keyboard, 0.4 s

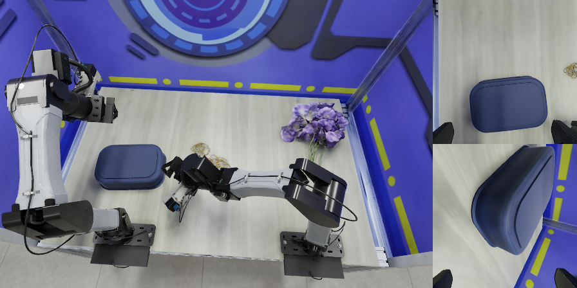R -149 769 321, -75 56 34, -52 -83 23, 92. L -337 562 427, 4 88 47, 100 -1 -8, 91. Camera 873, 0 87 50, 100 0 0

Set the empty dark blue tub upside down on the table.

-
